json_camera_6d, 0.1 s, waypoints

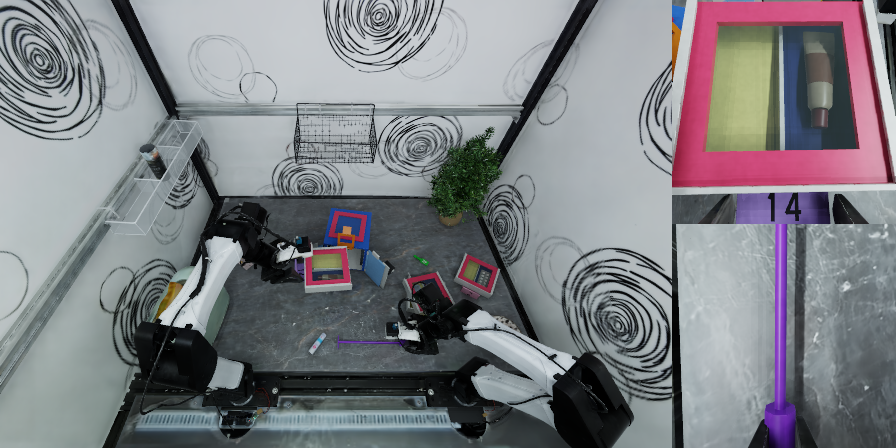R 208 352 816, -39 59 70, 2 -76 65, 16. L -103 125 753, 60 46 65, 10 77 -64, 56. Camera 888, 1 -64 -77
{"right": {"position": [0.208, 0.352, 0.816], "rotation": [-0.920, -0.268, -0.287, 0.018, -0.759, 0.651], "gripper": 0.016}, "left": {"position": [-0.103, 0.125, 0.753], "rotation": [0.794, -0.446, -0.413, 0.099, 0.766, -0.635], "gripper": 0.056}}

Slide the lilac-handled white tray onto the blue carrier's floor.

{"right": {"position": [0.204, 0.356, 0.827], "rotation": [-0.907, -0.277, -0.318, 0.010, -0.768, 0.640], "gripper": 0.000}, "left": {"position": [-0.103, 0.124, 0.753], "rotation": [0.793, -0.442, -0.418, 0.099, 0.772, -0.628], "gripper": 0.040}}
